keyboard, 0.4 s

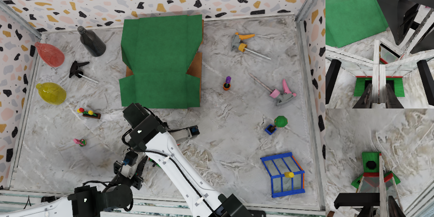R -121 733 89, -1 100 1, 30 1 -95, 23. L -198 746 51, 44 54 72, 85 1 -52, 18. Camera 844, -17 95 27, 98 17 0

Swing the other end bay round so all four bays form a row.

R> a1 r1 w1 x23 L> x18
